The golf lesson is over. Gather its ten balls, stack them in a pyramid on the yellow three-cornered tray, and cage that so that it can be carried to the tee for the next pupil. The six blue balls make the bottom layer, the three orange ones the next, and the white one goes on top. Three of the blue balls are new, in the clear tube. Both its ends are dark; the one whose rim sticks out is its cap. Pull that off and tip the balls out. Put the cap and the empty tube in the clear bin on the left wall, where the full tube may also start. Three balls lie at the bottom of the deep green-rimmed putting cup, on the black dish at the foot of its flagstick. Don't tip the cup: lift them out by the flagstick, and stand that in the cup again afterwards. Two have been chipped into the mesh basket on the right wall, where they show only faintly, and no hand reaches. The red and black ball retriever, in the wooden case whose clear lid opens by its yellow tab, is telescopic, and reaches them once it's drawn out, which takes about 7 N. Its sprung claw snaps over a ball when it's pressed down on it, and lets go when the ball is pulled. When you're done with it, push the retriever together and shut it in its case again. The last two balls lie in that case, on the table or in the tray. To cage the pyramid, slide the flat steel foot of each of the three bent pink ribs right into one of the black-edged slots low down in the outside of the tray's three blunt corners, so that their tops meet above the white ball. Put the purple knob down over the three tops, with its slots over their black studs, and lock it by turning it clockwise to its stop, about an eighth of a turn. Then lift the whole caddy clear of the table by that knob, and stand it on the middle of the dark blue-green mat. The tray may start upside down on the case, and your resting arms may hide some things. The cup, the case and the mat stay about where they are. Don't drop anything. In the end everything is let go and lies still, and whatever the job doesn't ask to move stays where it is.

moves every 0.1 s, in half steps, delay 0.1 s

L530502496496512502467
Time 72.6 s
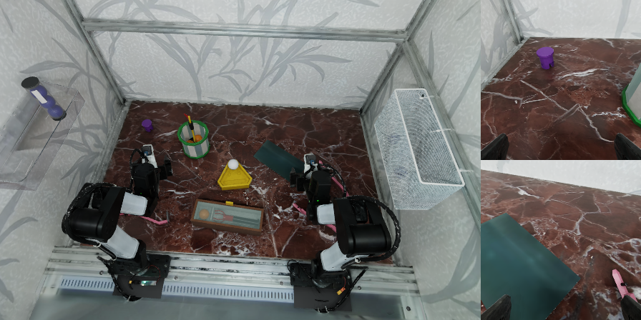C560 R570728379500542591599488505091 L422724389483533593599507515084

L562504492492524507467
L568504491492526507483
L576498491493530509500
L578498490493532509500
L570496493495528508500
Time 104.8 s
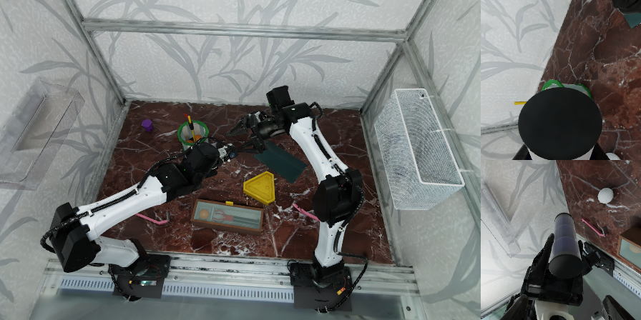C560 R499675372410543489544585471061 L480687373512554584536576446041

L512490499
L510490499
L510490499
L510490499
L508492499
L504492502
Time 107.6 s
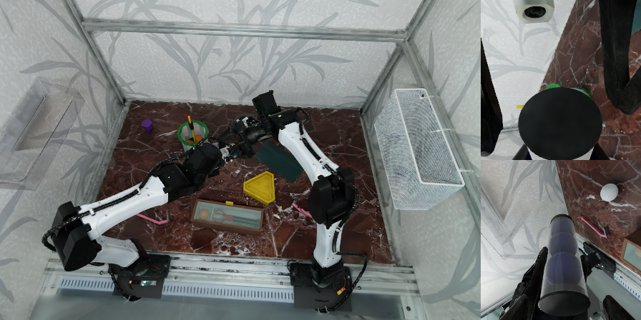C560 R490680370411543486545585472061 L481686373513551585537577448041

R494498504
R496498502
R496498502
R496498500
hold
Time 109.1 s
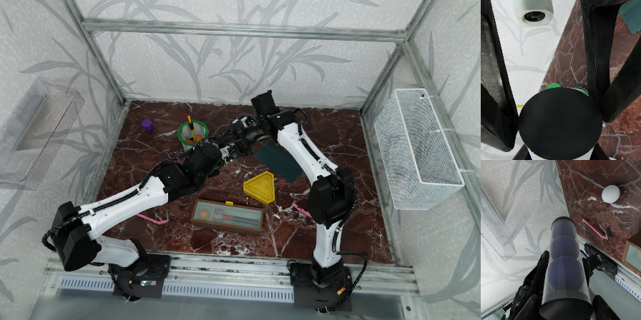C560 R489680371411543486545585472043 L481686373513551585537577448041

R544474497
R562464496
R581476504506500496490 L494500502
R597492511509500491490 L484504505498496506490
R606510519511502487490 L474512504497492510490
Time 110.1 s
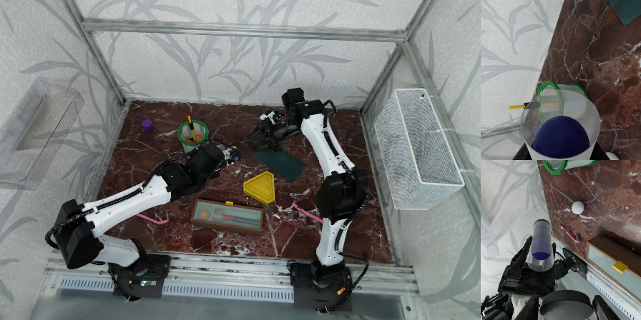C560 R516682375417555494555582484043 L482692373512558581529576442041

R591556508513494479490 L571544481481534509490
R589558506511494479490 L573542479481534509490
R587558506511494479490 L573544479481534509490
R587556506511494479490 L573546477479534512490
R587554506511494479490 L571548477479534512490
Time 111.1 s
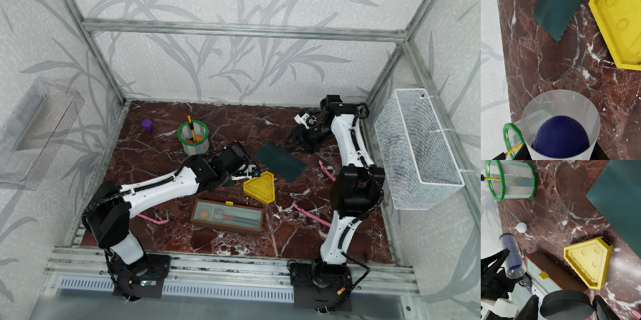C560 R552700382435575507576565501043 L500710369520578559494561421041

R587550512515494479490 L568552471477534512490
R587550514515494481490 L566554469477534512490
R587552514515496481490 L564556465475534512490
R561540508509496485490 L548544469480528507490
R534526504503496492490 L550546468479528510490
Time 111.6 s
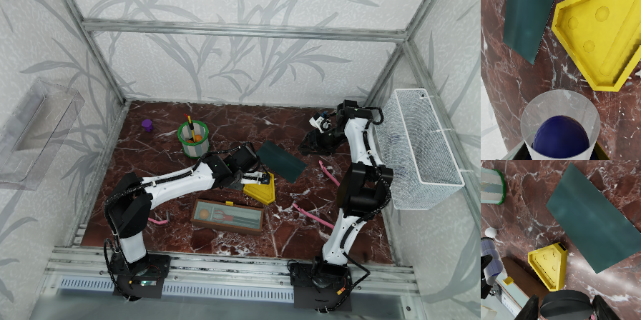C560 R566706384443581514582556508043 L508717367520585549479553418041

R512516499 L552548466479530510490
R504512496 L558550468477530512490
R502510496 L544544467480526507490
R502510494 L536540467480524507490
R502508494 L532536468482522507490
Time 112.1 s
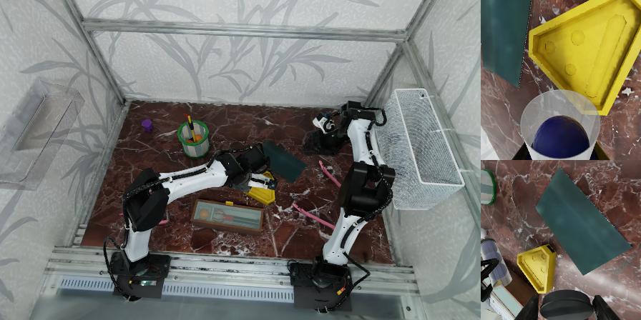C560 R568708385445582515583554510043 L513723366519589540468544416041

R500504494 L536534471482522505490
R500502494 L534536470482520505490
R500500494 L530536468482518505490
R500500496 L530534470484518505490
L530532470484518505490
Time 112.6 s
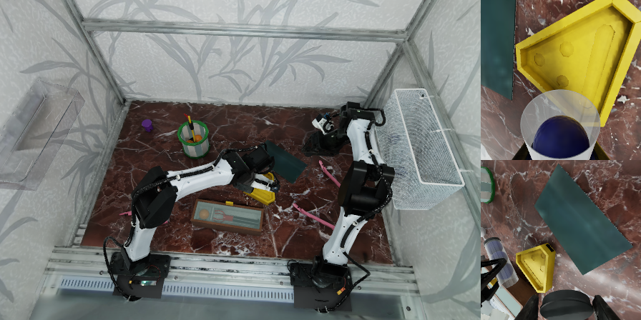C560 R568708384444582513583555510043 L517727365518592535460539417041

L528532470484518505490
L524528470486514503490
L520524471486512501490
L516522471488510501490
L516520473488510501490
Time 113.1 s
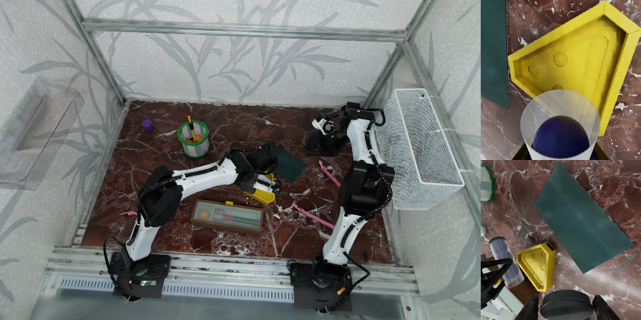C560 R568709384444582513583555509043 L518728365517593533458537417041

L516520475490510501490
L518520475490510501490
L514518477490508501490
L509512483494506498490
L504504494
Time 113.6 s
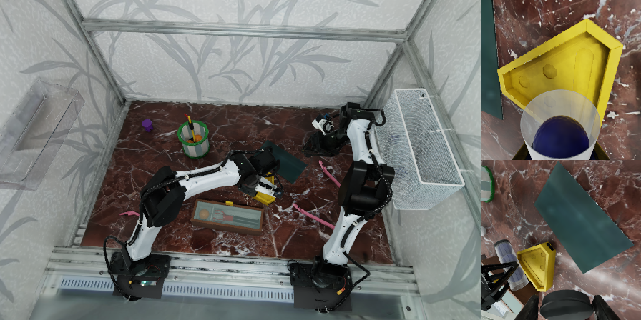C560 R568709384444582513583555509043 L520731361518594528454533418041

hold
hold
hold
hold
hold
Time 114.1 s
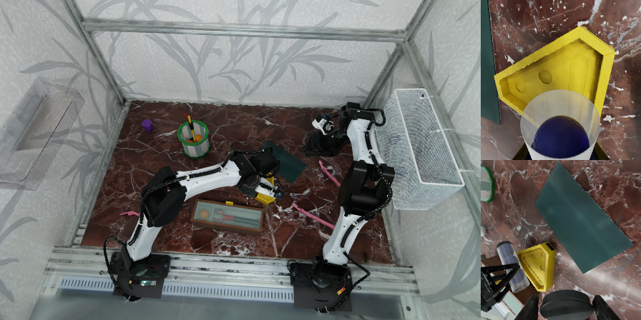C560 R568709384444582513583555509043 L521731361519594527454533418041

hold
hold
hold
L498496500
L500494502
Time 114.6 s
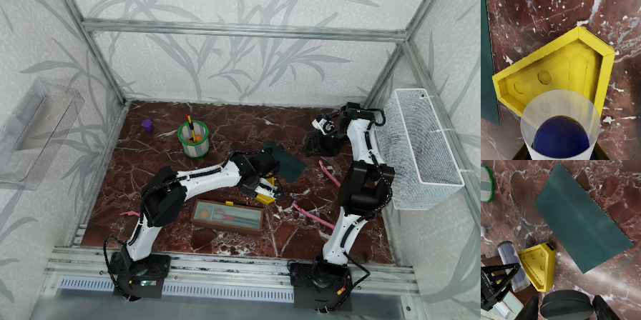C560 R568709384444582513583555509043 L520731361518594527454533418041

L500494502
L500494502
L500494500
L498498502507500510490
L494504504511500517490
L492506507516500525490
L495512508516500531490
L490520507517500535490
L484526505515498537490
L478524504515498539490
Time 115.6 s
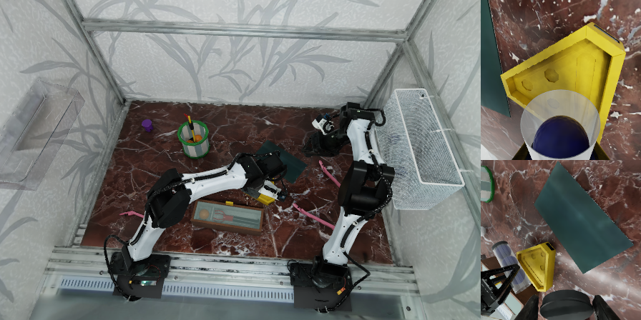C560 R568709384444582513583555509043 L522730362508593537449535422041

L480518503517496537490
L480514505517496537490
L480512503517496537490
L480514503512494529490
L478516504508494524490
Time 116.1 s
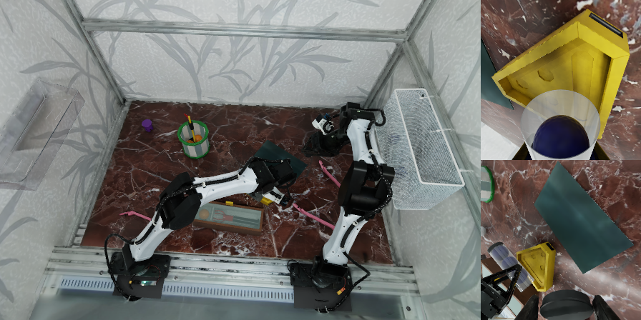C560 R568709384444582513583555509043 L522730362495589546443535426041

L476516504505494518490
L480514503503496514490
L477514510503496512490
L469514512503496512490
L463512517503496512490
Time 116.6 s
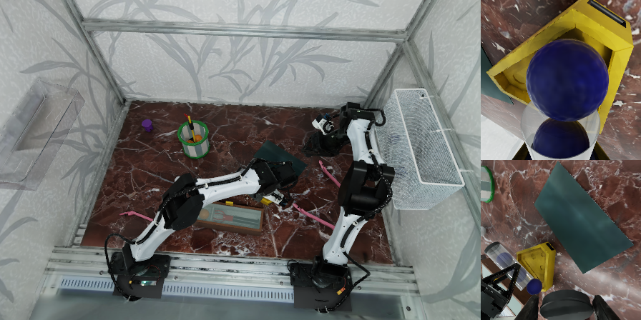C560 R568709384444582513583555509043 L520730363491587548442534426041

L459512517503498512490
L459504521503498510490
L460494525505498508490
L464484527504500506490
L464480525504500504490
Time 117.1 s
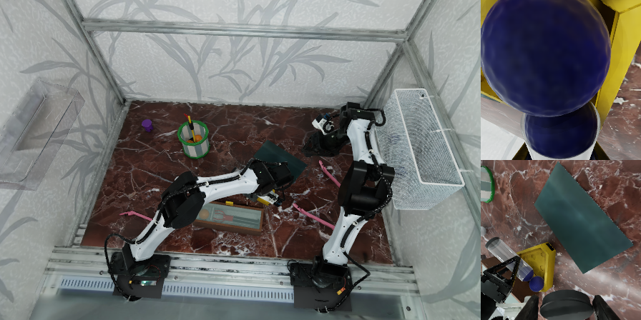C560 R568709384444582513583555509043 L515734365485586548441531425041

L464478525504500504490
L464478525506500504490
L464480523506500504490
L464482523504500506490
L462480525504500506490
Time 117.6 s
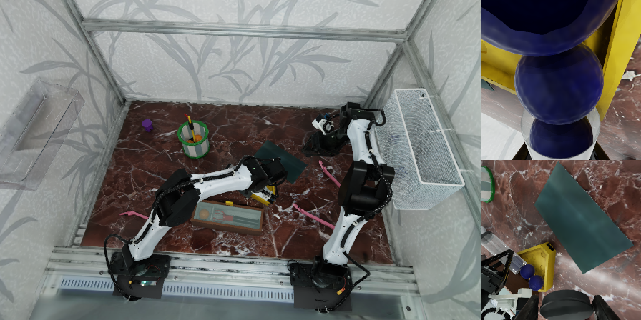C560 R568709384444582513583555509043 L509732368483585549440531426041

L460480527504500506490
L456476525505500508490
L458472525507500508490
L465454521506500506490
L471440514
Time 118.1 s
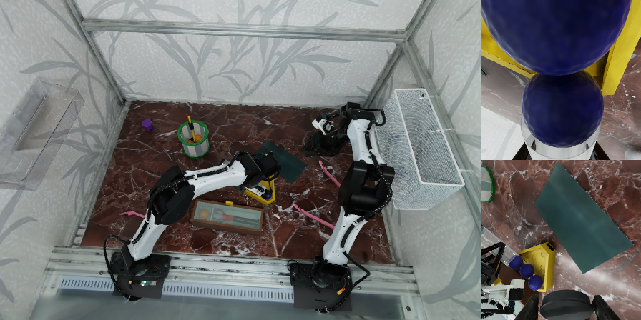C560 R568709384444582513583555509043 L503728373480583551439531427041

L481424509
L484412505
L484430505
L480456499
L476480498496500506490
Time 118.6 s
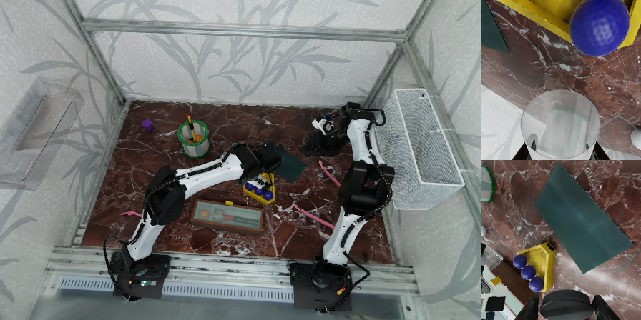C560 R568709384444582513583555509043 L504718374482583553440534428041

L480490499496500506490
L484490501
L484490501
L488490503
L492490503
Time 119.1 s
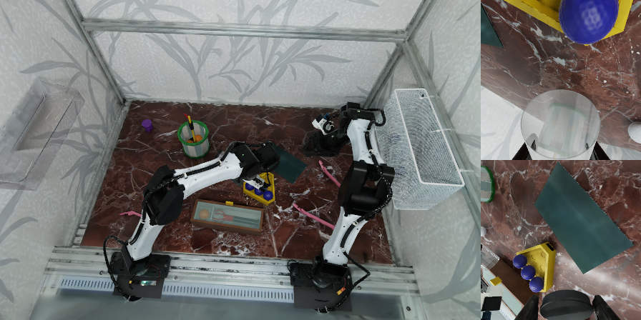C560 R568709384444582513583555509043 L502718374479583552439530427041

L498492500
L500494500
hold
hold
hold
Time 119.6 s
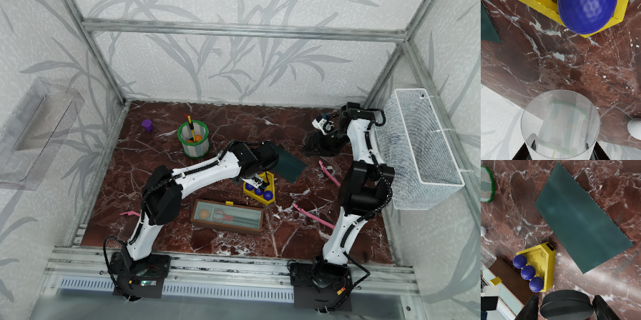C560 R568709384444582513583555509043 L501717374479583552439530427041

hold
R472486496500498506490 L481492493506494494490
R443474494501496512490 L463482489511488485490
R421464492499494516490 L445476484515482481490
R405454489499492520490 L443472486518478477490
R403446487502492522490 L449474492520474472490
R409440486504494522490 L451480489518474473490
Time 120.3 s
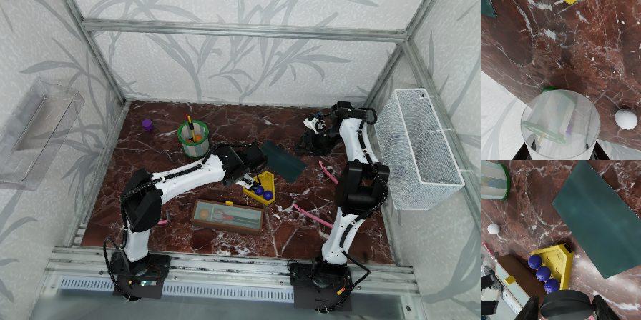C560 R555706384437577509577563510043 L490710369483581556447541425041

R411434486506494522490 L453478487518476473490
R409428486506494522490 L455472485518476473490
R407428485506494522490 L457468485520476472490
R407428487506494522490 L459462483520476472490
R409428486506496522490 L457462483520476472490
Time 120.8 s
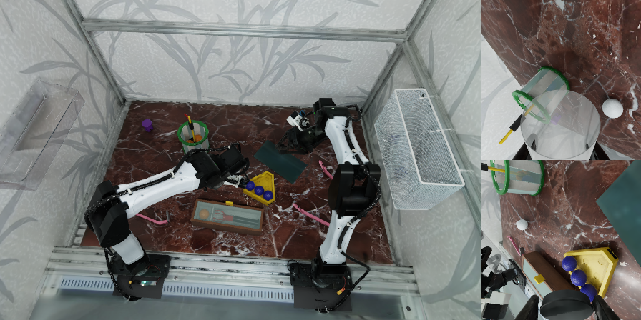C560 R537699382426568504567573512043 L479700364489576564466558425041

R411426488508496524490 L457460481518476475490
R411426488508496524490 L459458483518476475490
R409424488508494524490 L461456483518476475490
R411426488508494524490 L458458479516478477490
R409424488508494524490 L457458481515478479490
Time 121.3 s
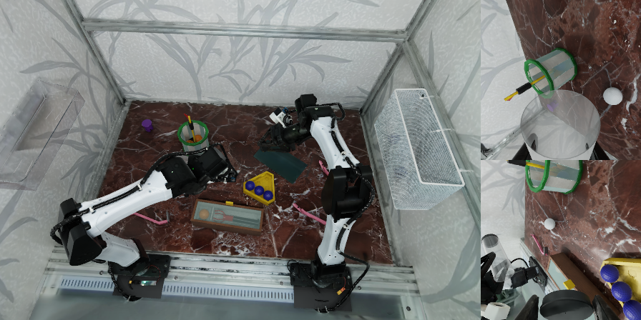C560 R520691380418558500557581513043 L470686360494569572487571431041

R411424488508496524490 L457458483515478479490
R411422488510496525490 L459460485515478479490
R411420488510496525490 L461460489515478479490
R411418488510494525490 L460458495515478479490
R413422486510494525490 L462456499515478479490
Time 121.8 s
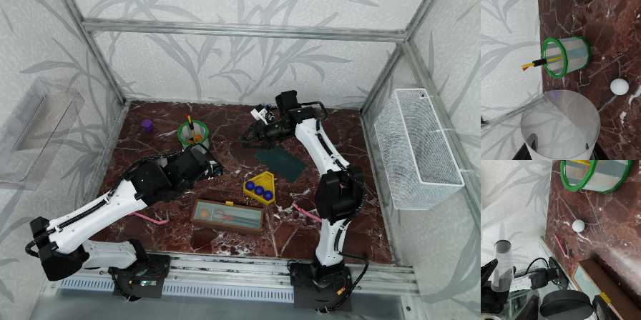C560 R503684379412547496546588514043 L461675357496562578505578438041

R413420488510494525490 L460450505516476477490
R413420490510496527490 L461444509516476475490
R413420490510496527490 L461442513518476475490
R411420490510494527490 L459442515518476475490
R411422490510494527490 L461444519518476475490
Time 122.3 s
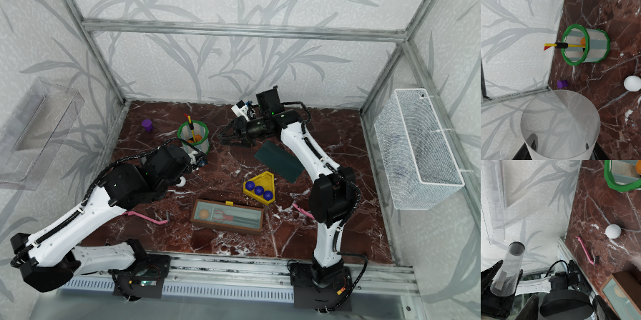C560 R488676377407536493535592515043 L452665357494555583523582447041

R413426492508494528490 L461444521518476475490
R412430496508496528490 L464444523518476475490
R410436498508496526490 L464442527518478473490
R408440501506496526490 L464440529520478472490
R436452503507498520490 L464436535522478470490
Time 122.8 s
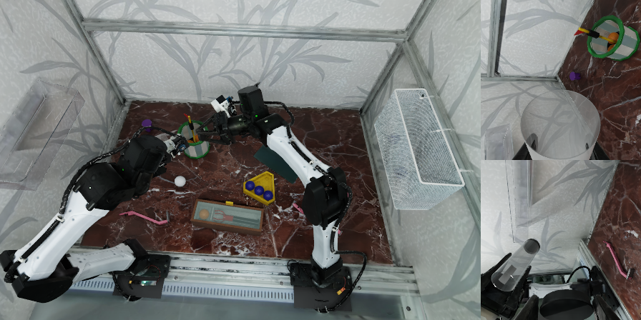C560 R471666374403523489522596516043 L440653359487548587541583461041

R464464505509500513490 L469432536522482468490
R486474507509502509490 L475434538522484468490
R493478509509502507490 L475434542522486468490
R492482507508502505490 L475434546522486470490
R494484506508502505490 L477438548522488470490
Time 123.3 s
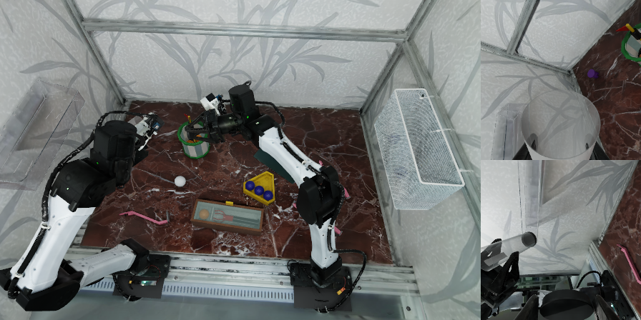C560 R467663374403519488517597516043 L428641362479540589557579478041

R494488504508502503490 L476436552524488470490
R496494504506502502490 L474438554524488470490
R496498502 L474440556524488470490
L472440558524488470490
L468442560526488470490
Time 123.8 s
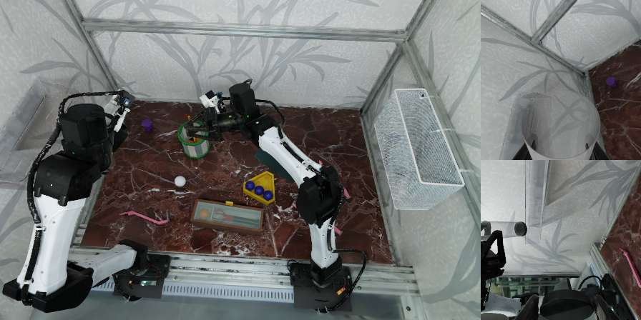C560 R466661374402518489515597518043 L417629367471533590569572496041

L470448558524490472490
L466450561526490470490
L458446559530488468490
L464452557528490470490
L460458559530490470490
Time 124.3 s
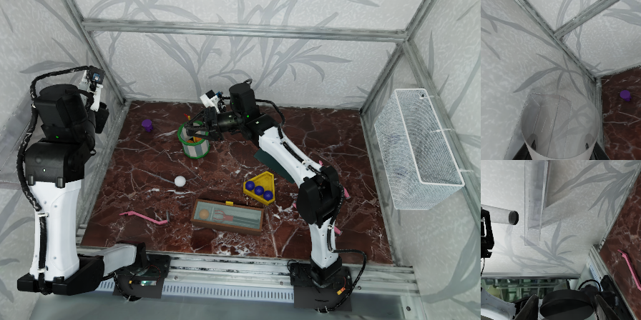C560 R466662375402518490516597519043 L404621373461527588579559516041

L454462561530488468490
L460468557528490472490
L454470559530490472490
L446474560532488470490
L454476553528490474490
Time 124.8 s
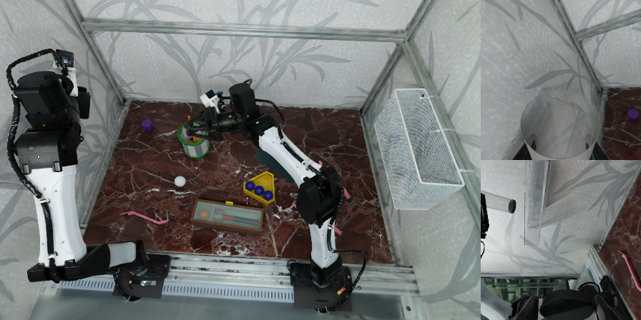C560 R466662375402518490516597519043 L394618378454524585583546532041

L450480556530490472490
L444486556534488470490
L452486552530490474490
L446494554532490474490
L438502557532490472490
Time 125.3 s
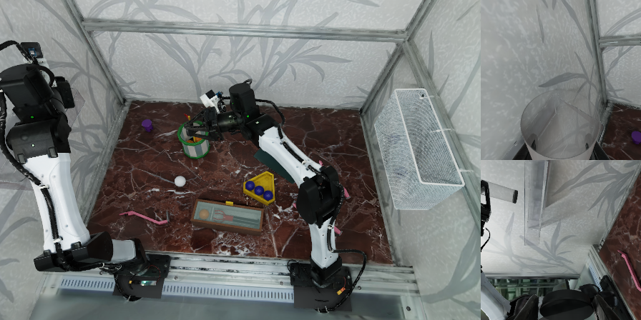C560 R466662375402518490516597519043 L382618382447522582584529547041

L446502552528492476490
L440516558528490474490
L438528563530490470490
L440546560528492476490
L452558558525494482490
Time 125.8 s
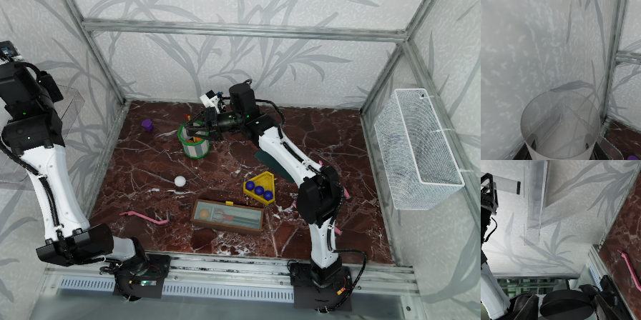C560 R466662375402518490516597519043 L369623386440520577580508560041

L474544552519500491490
L489524539520504495490
L494504528520504501490
L494512525516504501490
L496510522514504501490
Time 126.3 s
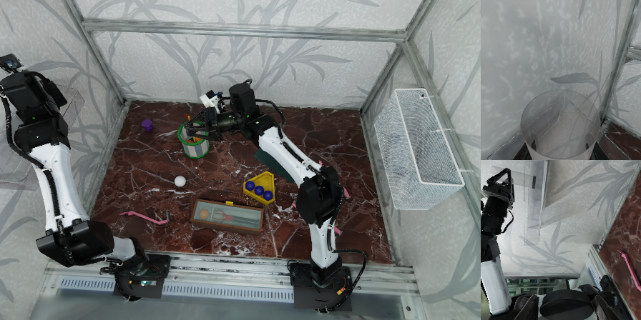C560 R466662375402518490516597519043 L366632389440521577579504561041

L497506520512504501490
L499504520512504501490
L499506518512504501490
L499504518510504501490
L499506518510504499490
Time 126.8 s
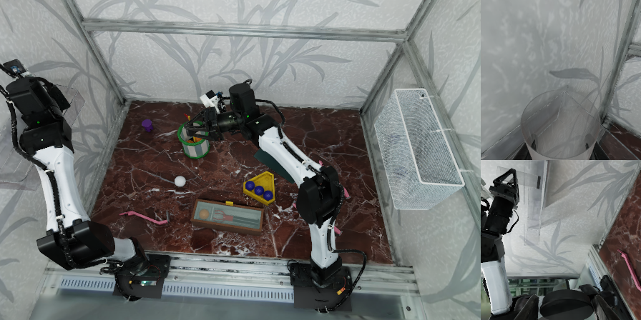C560 R466662375402518490516597519043 L366635390440521577579504561041

L499506518510504499490
L499512518510504499490
L499508518510504501490
L499504518510504501490
L499504520508504499490
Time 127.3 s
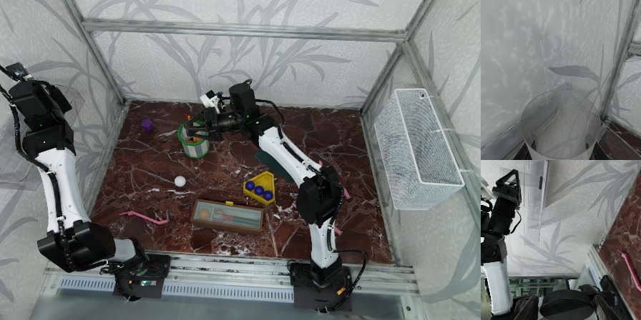C560 R466662375402518490516597519043 L366636389440520577579503561041

L497504520506504500490
L497504520506504500490
L499504520506504500490
L497504518506504500490
L497504516
L497504512
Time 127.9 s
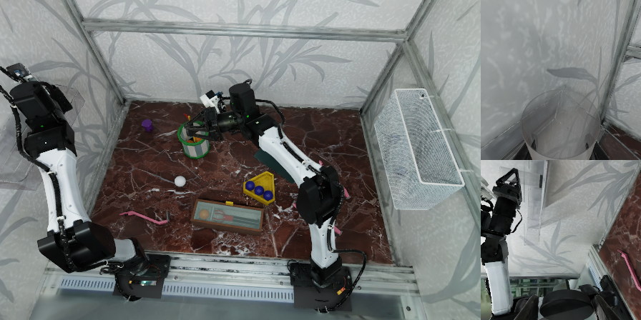C560 R466662375402518490516597519043 L366636391441518579580501560041

L497504508
L498504504
hold
hold
hold
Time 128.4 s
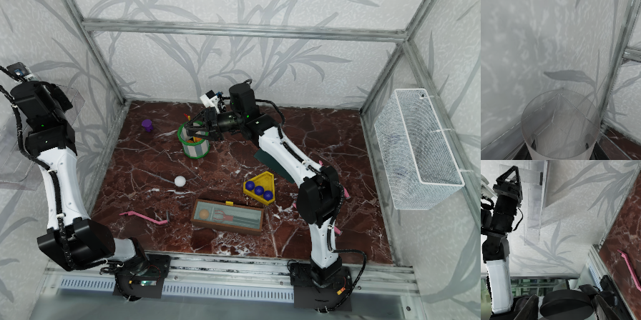C560 R466662375402518490516597519043 L366636392441517579580501560042

hold
L500502500498500500524
L500504500498500500524
L500502500498500500522
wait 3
L515498479
L527496458
L548490438500498500500
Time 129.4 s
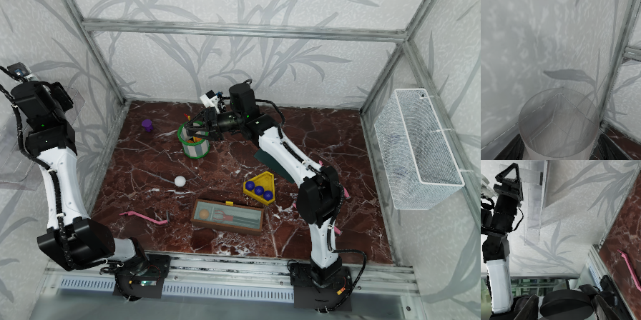C560 R466662375402518490516597519043 L366638391441518579580501560064

L563478425504498500500
L556474440506498502500
L559486454512500501500
L566504467514502501500
L569510477514504501500
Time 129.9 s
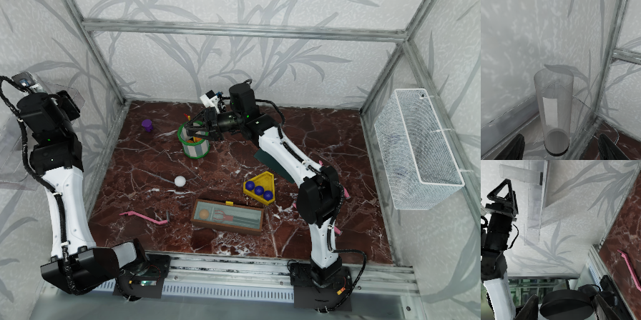C560 R466662375402518490516597519043 L379635381443515581582500557064

L573498479520506503500
L571488479526506502500
L575492479528506502500
L577496478528508502500
L575500479528508502500
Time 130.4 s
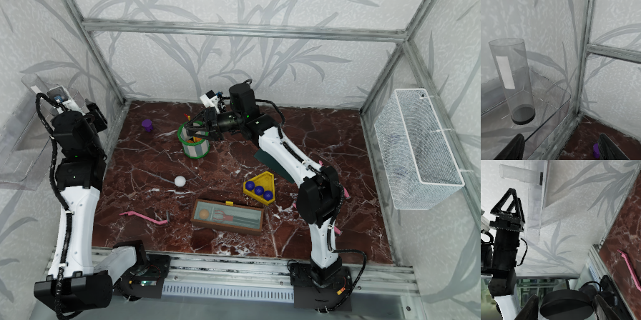C560 R466662375402518490516597519043 L398641379453507588588497548064

L573502479526510500500
L545492481522504500500
L543492481520506501500
L553498480520508501500
L571512477520514501500
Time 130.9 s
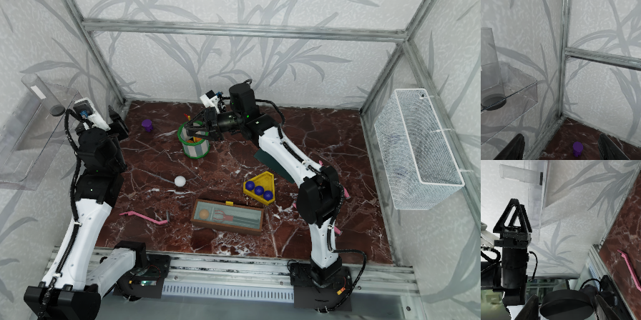C560 R466662375402518490516597519043 L410645377460499591591493540064

L551504480516508501500
L545502479516506501500
L550500476518508501500
L568510473518514501500
L574512473516516499500
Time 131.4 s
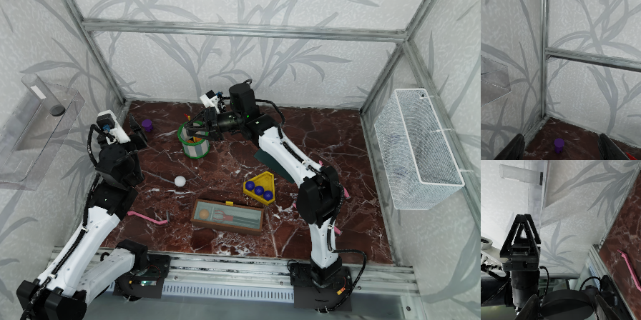C560 R466662375402518490516597519043 L425651375471493596596492528064

L572508471518514499500
L568506467518512497500
L566508465518512497500
L566508467516512495500
L566510469514512495500
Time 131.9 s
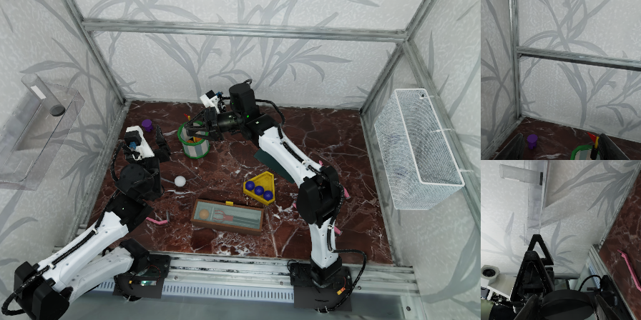C560 R466662375402518490516597519043 L441656370485486598599490514064

L566510471512512493500
L566516473508512493500
L562516473508510493500
L541510479506506496500
L529504486506504494500
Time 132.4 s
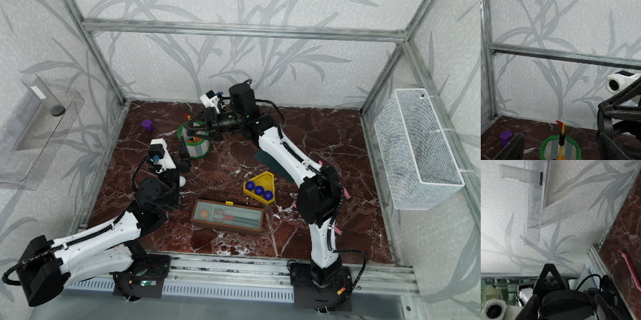C560 R466662375402518490516597519043 L458661366496483599599489502064

L524504492506504494500
L530510494504506496500
L530512494504508500500
L524510492502506500500
L520506495502506500500
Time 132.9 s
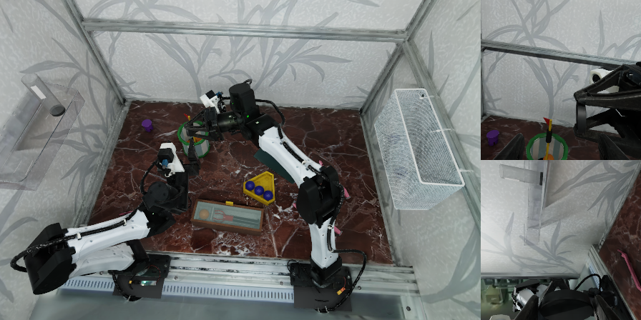C560 R466662375402518490516597519043 L463663366499482598599486499064

L520506495502506500500
L520508495
L522508494502506500500
L520508495502506500500
L514504493
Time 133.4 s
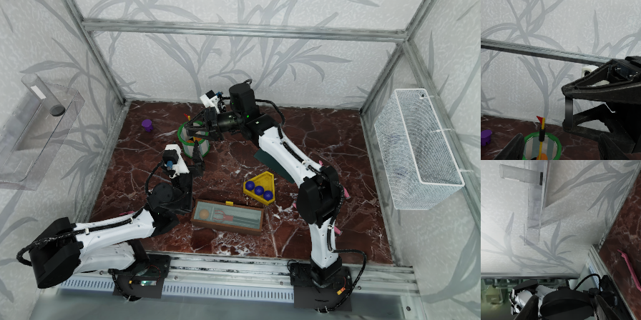C560 R466662375402518490516597519043 L466665366500481598599486497064

L508502493
L506502494
L506504494
L506504494
L506506494
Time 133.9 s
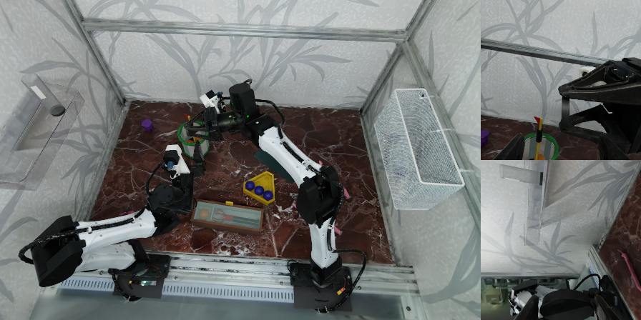C560 R466662375402518490516597519043 L466664365501481598599484496064

L506504496
L502502498
hold
hold
hold
